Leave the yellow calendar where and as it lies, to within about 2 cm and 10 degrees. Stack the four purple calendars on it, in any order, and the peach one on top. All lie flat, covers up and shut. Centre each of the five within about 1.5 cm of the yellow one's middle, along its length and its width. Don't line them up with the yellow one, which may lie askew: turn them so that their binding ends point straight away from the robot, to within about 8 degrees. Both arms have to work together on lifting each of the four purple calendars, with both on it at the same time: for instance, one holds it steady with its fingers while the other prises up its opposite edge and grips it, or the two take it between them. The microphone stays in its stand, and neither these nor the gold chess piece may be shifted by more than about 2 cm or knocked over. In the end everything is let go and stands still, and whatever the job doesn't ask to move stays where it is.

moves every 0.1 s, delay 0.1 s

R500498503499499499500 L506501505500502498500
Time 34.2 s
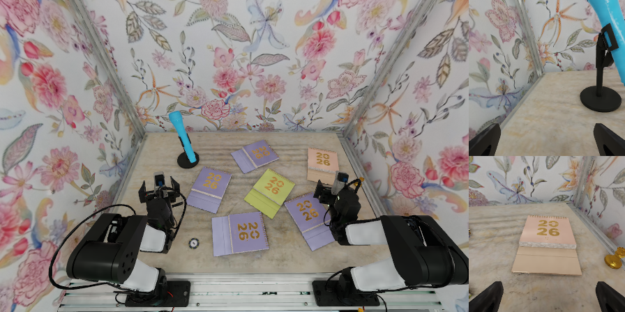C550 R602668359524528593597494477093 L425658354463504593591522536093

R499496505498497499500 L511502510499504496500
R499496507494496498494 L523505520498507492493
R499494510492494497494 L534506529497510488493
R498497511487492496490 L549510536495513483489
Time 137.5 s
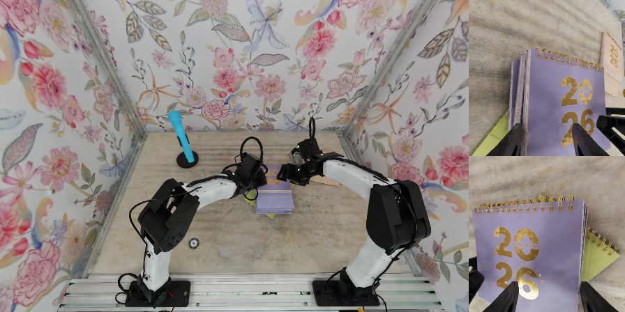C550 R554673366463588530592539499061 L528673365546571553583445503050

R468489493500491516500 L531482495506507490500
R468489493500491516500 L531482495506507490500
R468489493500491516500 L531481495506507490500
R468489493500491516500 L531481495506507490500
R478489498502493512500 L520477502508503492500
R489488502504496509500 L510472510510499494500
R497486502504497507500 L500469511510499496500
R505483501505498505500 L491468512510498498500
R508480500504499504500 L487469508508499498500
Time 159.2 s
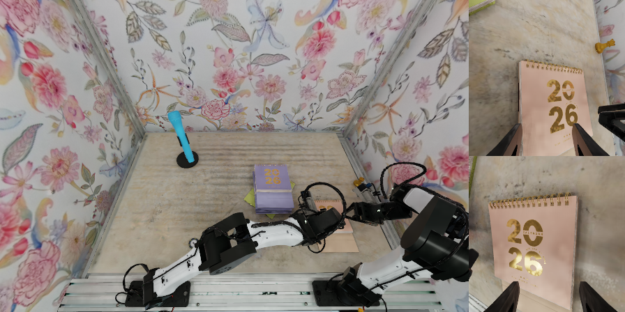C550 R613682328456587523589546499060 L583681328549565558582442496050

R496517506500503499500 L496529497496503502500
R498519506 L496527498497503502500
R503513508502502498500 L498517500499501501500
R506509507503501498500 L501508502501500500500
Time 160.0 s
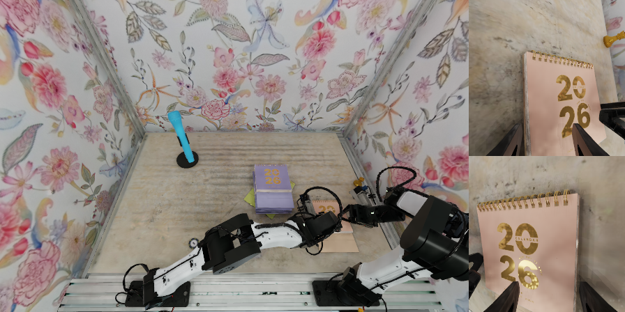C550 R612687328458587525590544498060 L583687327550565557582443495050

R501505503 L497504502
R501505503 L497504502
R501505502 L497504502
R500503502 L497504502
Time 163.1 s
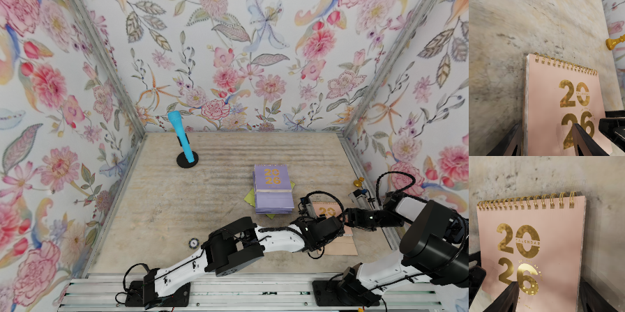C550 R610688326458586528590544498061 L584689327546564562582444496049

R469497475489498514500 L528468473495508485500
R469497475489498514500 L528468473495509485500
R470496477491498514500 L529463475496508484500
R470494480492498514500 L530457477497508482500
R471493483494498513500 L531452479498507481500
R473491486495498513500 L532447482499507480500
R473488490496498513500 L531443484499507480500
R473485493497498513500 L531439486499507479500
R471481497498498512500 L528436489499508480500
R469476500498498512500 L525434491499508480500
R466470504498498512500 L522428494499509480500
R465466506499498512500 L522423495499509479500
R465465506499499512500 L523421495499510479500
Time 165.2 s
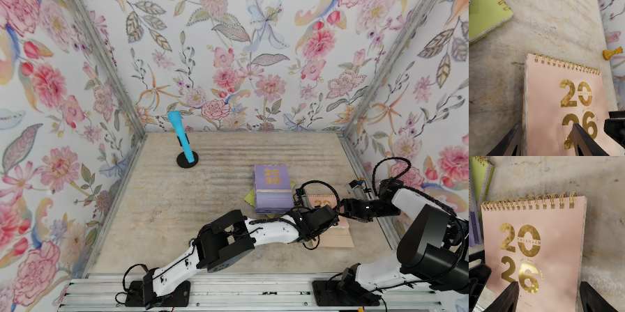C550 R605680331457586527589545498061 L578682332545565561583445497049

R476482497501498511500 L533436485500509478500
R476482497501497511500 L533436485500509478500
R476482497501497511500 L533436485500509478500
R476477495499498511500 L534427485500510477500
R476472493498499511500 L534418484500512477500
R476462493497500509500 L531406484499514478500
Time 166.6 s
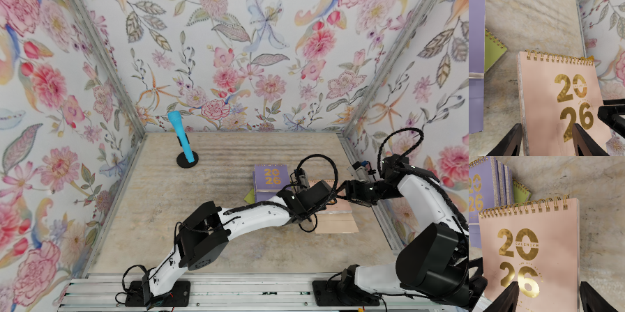C550 R598658337459586530590544496061 L572658336551566555582443492050

R459487520501498507500 L505442501503511478500
R458487524502498506500 L505443503504511478500
R457485527503498506500 L505441505504511478500
R455484529504498506500 L504439506505511478500
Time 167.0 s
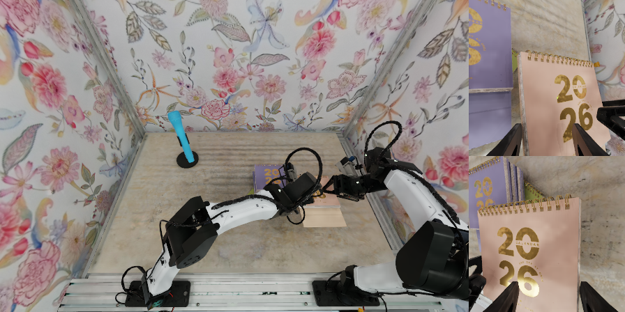C550 R589658342458587527590544496061 L562658341550567555582444493050

R454483531505498506500 L503438507506512477500
R453483531506498507500 L503439507506512477500
R452482531506498507500 L503439508507512477500
R453481532507498506500 L504439508507512478500
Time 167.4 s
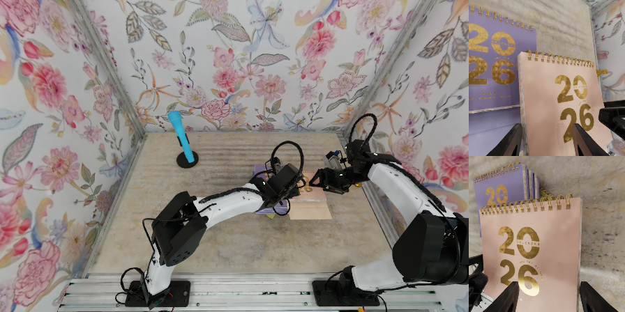C550 R578658349458587525590544497061 L552659348550568554583444495050

R452481533507497506500 L504439508508512478500
R452480532507497506500 L505439507508513479500
R453480532507497506500 L507440507509513479500
R454480531508497506500 L509441506509513479500
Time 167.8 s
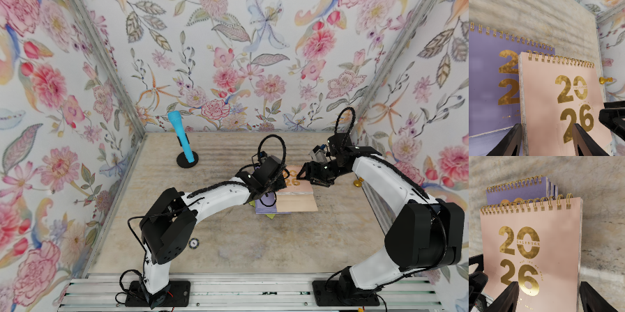C550 R568658356458587524590544497061 L542659355549568555582444496050

R455481530508496507500 L510441505509513479500
R456483528509496507500 L513444503509513479500
R457484527509496507500 L514445503510513480500
R459485525509495507500 L518447501510514480500
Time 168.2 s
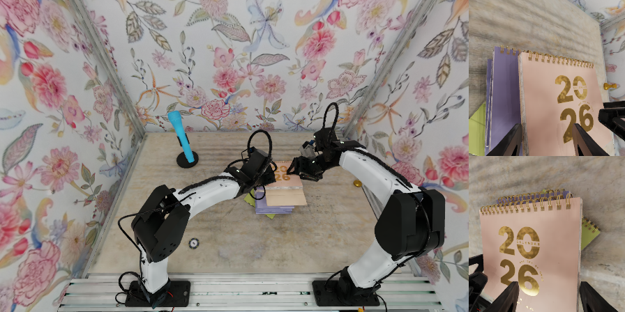C550 R560659362458587524590544497061 L533660360549568555582443497050

R460485525510495507500 L520447500510514480500
R462485522510495508500 L524450498510514480500
R463485520510495508500 L527454497509514480500
R468488514508495507500 L531456494508513481500
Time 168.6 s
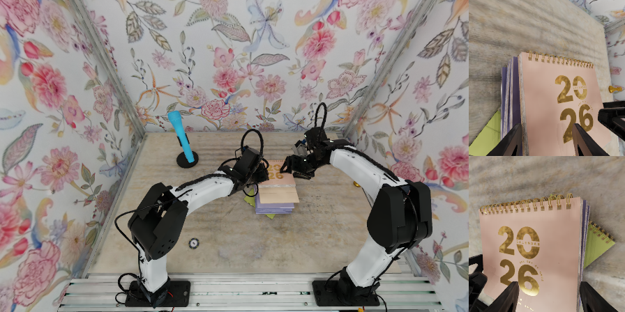C550 R555662365457587523590544498061 L528662364549568555582443497050

R472491509507494507500 L534458493508513481500
R475488508507494507500 L537456492508513481500
R475486508508494507500 L537455492508513481500
R475486508508494507500 L537455491508513482500
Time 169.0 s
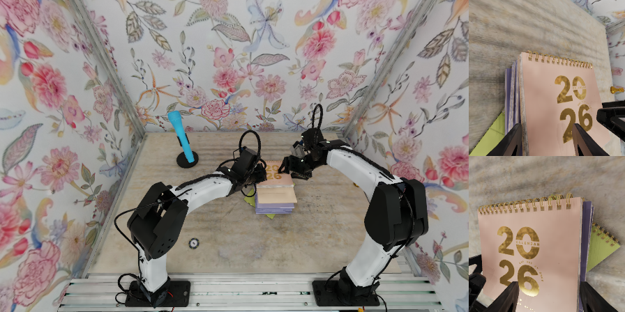C550 R553664366458588523590544497061 L527664364549567555582443497050

R475486508508494507500 L537455491507513482500
R475486508507494507500 L537455491507513482500
R475486507507494507500 L537454491507513482500
R475486508507494507500 L537455491507513482500
R475485508508494508500 L537455491507513482500
R475485508508494508500 L537455491507513482500
R476481509510495507500 L537459492507514482500
R478476510512496507500 L537463493507514483500
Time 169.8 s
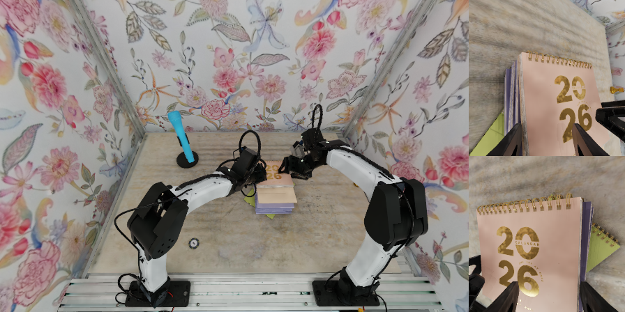C550 R553664366458588523590544497061 L527664364549567555582443497050

R477478510513497508500 L539466494508515482500
R477479509514497508500 L540470493508515482500
R474479508514495509500 L539473493508513482500
R472476509515494509500 L538475493507511482500
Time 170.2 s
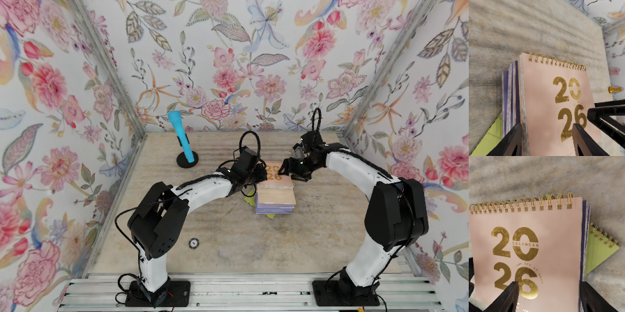C550 R554667366459588524590543495061 L528664365551565556581442494050

R472476509514493509500 L536479491505510484500
R472478507512493508500 L534483489503510486500
R472478507511493508500 L534480489503510486500
R472478507511493508500 L534476489503510486500
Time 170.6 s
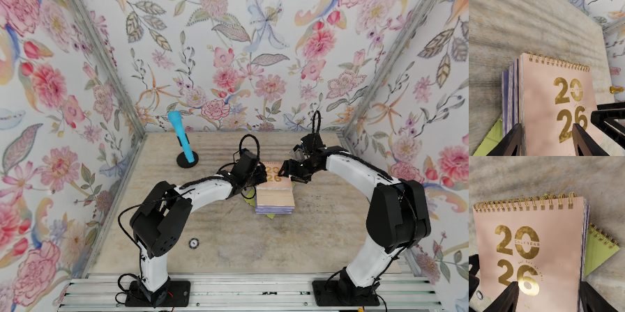C550 R554668365459588526590543496061 L528667365551565557581441493050

R473478507511493508500 L535473489504510486500
R473478507510493508500 L535473489504510486500
R473478507510493508500 L535473489504510486500
R473477507510493508500 L535473489504510486500
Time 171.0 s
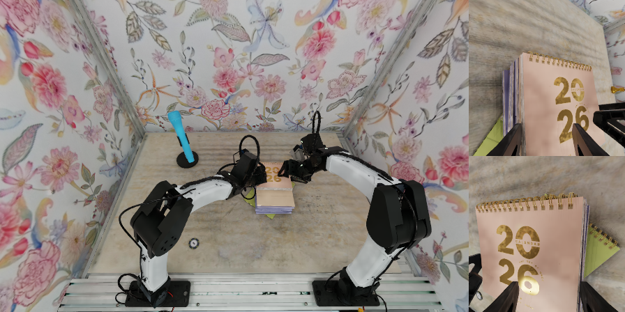C550 R554668365459587526590543496061 L528667365551565556581441494050

R473478507510493508500 L534473489504510486500
R473478507510493508500 L535473489504510486500
R483478510510496505500 L526473494504508488500
R492479513511499502500 L516475500504505491500
R503482511509500499500 L508471499504505492500
R513484510508502496500 L500468499504504493500
R514477513509501498500 L497466499504504493500
R514470515510501499500 L495464498504504493500
R515436512509500499500 L491426501505503493500
R514402509509498500500 L488391502505503494500
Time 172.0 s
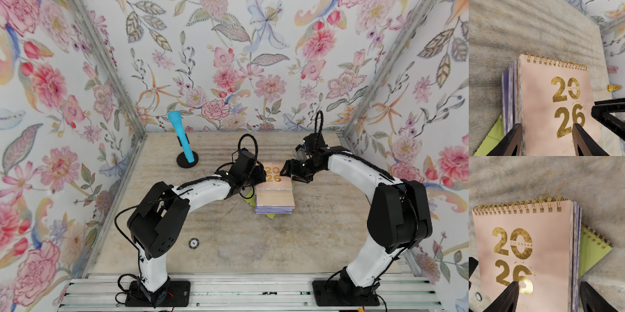C550 R557667366460588527590543494061 L527665365553564556580440492050

R519417508505497500512 L480407501503502496516
R527456500499497500512 L471440497501502498516
R533508488491497499524 L462495491496502502533
R533534486490496499518 L463528492493502504525
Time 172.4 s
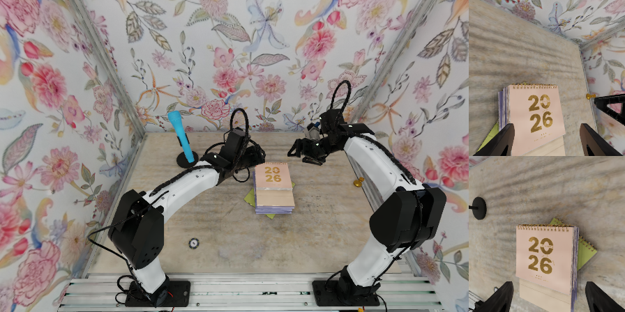C550 R563645372458585532589546497076 L520641369554558561578438489071

R524529491495496498512 L472534492494502503516
R517517494499496498500 L483520493497503501500
R508502500504496498500 L496497497502503497500
R503497503505496498500 L503483500504504495500
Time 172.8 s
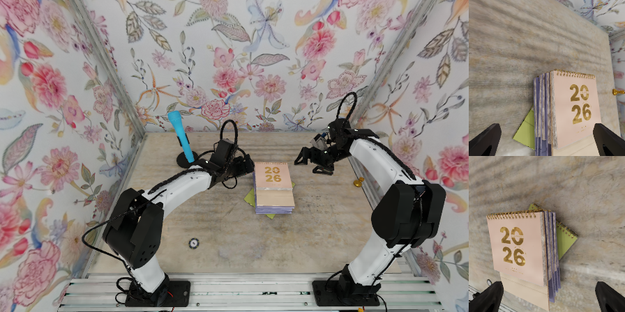C550 R572654368458588523589545491092 L509657367547569555583445498092

R502496503505497498500 L505479501505503494500
R502494505505498498500 L505480501504503494500
R502494505505498499500 L504480501504502495500
R502493505505498499500 L504481500503502495500
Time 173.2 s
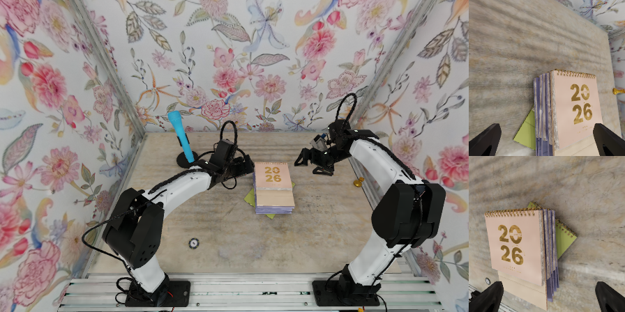C550 R572655367458588522589545493092 L510657367548568555583444496092

R501494505505498499500 L503482500503502495500
R500494504504499499500 L502483500503502496500
R501494503503500499500 L502486501503501497500
R501495501 L501492500
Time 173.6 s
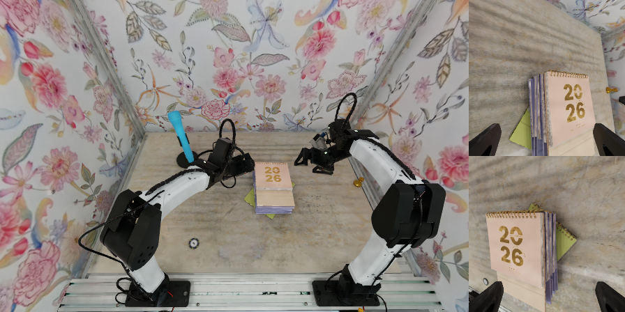C550 R572655368458587524589545496092 L510653367552565555581441494092

R502495500 L501498500
R501496500
R501497500
hold
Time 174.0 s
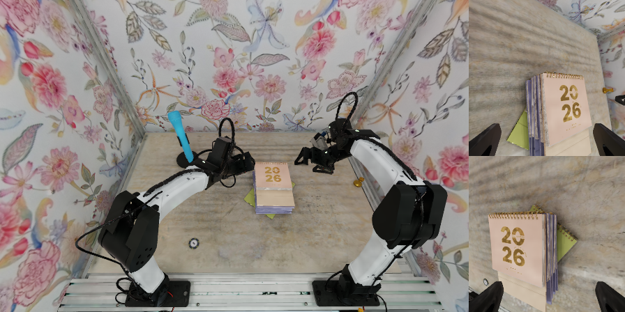C550 R572654368458587525589545496092 L510652367552564556580441493092

hold
hold
hold
hold
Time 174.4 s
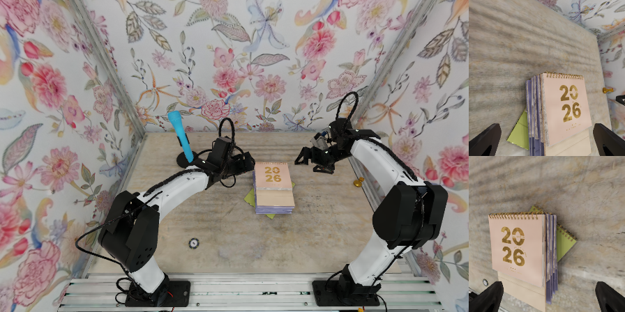C550 R572653368458587525590544496092 L510652367552564556580441493092

hold
hold
hold
hold
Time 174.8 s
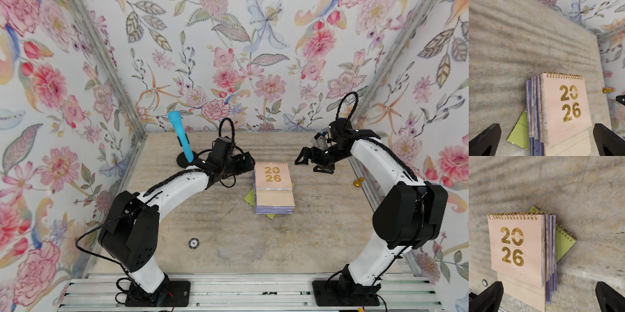C550 R572653368458587525590544496092 L510652367552564556580441493092

hold
hold
hold
hold
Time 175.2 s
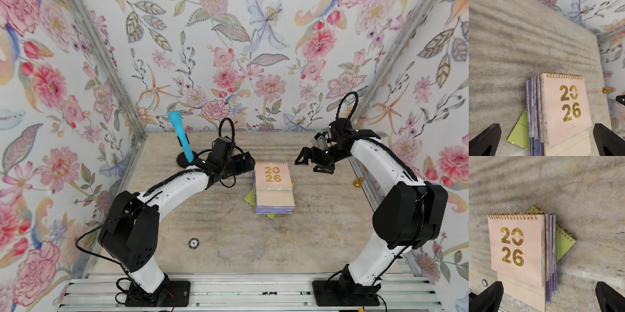C550 R572653368458587526590544496092 L510652367552564556580441493092

done
